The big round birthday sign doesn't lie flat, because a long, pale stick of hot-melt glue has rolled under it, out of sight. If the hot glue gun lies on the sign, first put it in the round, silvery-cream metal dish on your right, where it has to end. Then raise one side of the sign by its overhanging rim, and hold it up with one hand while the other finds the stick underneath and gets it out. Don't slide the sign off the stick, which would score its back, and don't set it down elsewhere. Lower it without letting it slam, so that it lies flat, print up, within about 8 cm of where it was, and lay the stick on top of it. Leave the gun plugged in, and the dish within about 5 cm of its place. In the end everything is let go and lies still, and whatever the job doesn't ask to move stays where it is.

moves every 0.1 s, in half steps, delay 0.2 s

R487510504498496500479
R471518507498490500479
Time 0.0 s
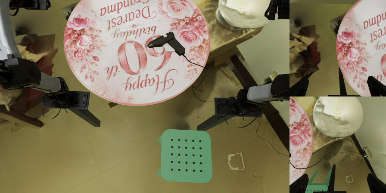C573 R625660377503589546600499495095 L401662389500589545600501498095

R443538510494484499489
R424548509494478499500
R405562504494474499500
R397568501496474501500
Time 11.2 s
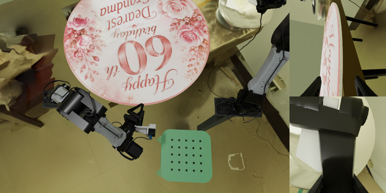C573 R640702421506597524600495495042 L500731307551523583504596471055

R499566494
R499552496
R500542500
R500540498
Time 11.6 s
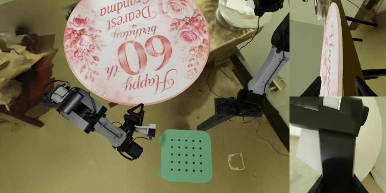C573 R640708421506597525600495495042 L500731307551523583504596471055

R499542494
R499542492
R499540492
R499542492
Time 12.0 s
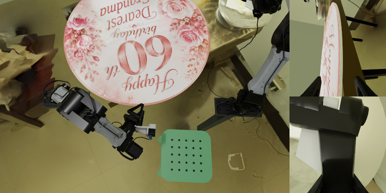C573 R640711421506596526600495495042 L500731307551523583504596471055

R499544492
R499538492
R499532492
R499528492
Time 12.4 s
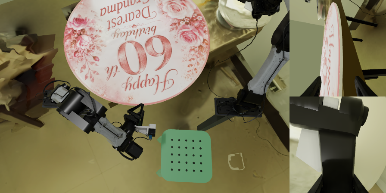C573 R640713421506596526600495495042 L500731307551523583504596471055

R499530492
R499528492
R499528492
R499526492
R499522492
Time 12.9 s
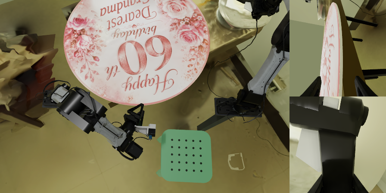C573 R640714421506596526600495495042 L500731307551523583504596471055

R499518492
R499514492
R499512494
R499512494
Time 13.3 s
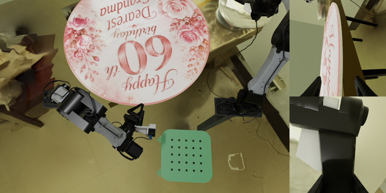C573 R640715421506596526600495495042 L500731307551523583504596471055

R499512494
R499510494
R499510494
R499506494
R499502494
R499502496
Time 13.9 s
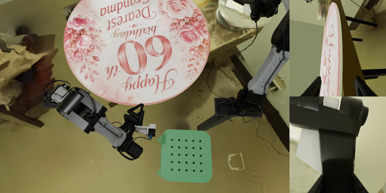C573 R640716421506597525600495495042 L500731307551523583504595471055

hold
hold
hold
hold
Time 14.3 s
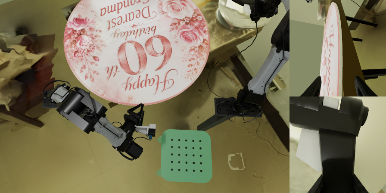C573 R640717421506597525600495495042 L500731307551523583504595471055

R500500500500500500525
R500500500500500500525
R500500500500500500522
hold
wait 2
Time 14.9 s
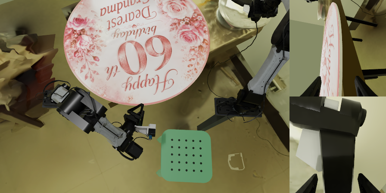C573 R640717421506597525600495495065 L500731307551523583504595471055

R498484498
R497468494
R491436485
R487404480
R460388456510498500500
R434384430516496501500
R413404403519494503500
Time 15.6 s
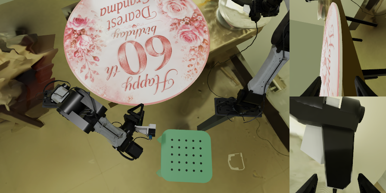C573 R639712419505597523600496495065 L500731307551523583504595471055

R398430397517494505500
R398462399517494505500
R403476405519494507500
R413480415519496505500
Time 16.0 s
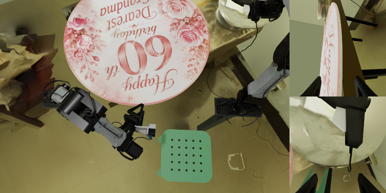C573 R627698403503595531600497500065 L500731307551523583504595471055

R421474430523498504500
R438474447521500505500
R454480455519502505500
R473486470515504504500
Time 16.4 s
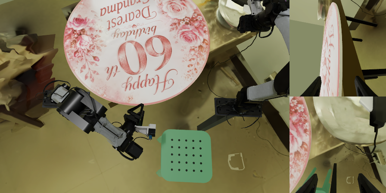C573 R612696388499593538600499506065 L500731307551523583504595470055

R483490481511504502500
R491490493508504501500
R496492501506504499500
R498492502506504499500
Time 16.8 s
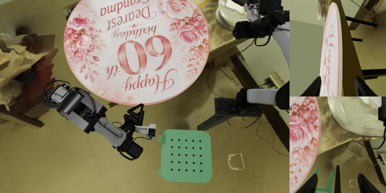C573 R607695382496591542600501507065 L500731307551523583504595470055

R500492502506504499500
R500492502506504497500
R500492500506504497500
R502492502506502497500
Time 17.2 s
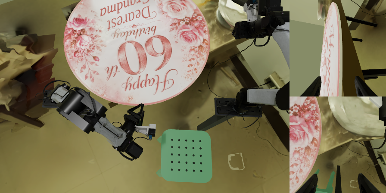C573 R606695382496590543600502507065 L500731307551523583504595470055

R504494501
R502498502
hold
hold
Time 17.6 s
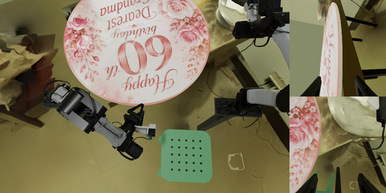C573 R606694382497589545600500506065 L500731307551523583504595470055

hold
hold
L512506520500500500487
L523510539500500500487
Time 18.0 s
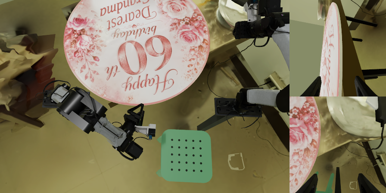C573 R606694382498589545600500505065 L500731307551523583504595470055

L529510550500500502493
L533500541
L535488516499506494500
L532486507499508494500
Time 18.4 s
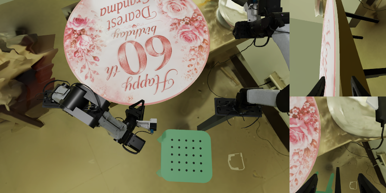C573 R606694382498589545600500505065 L501735315548524584503596471042

L525488506499506496500
L524488510
L522488511
L516490511
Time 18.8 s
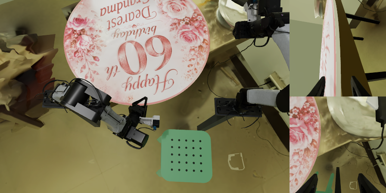C573 R606694382498589545600500505065 L505736318549524584503596471042

L514492510
L514492510
L513490506
L509490503
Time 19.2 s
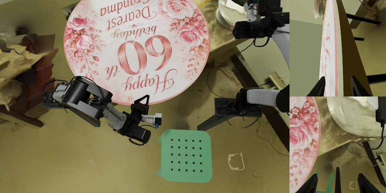C573 R606694382498589545600500505065 L506736320549524584503596471042

L506490499
L502492498
L502492498
L500492498
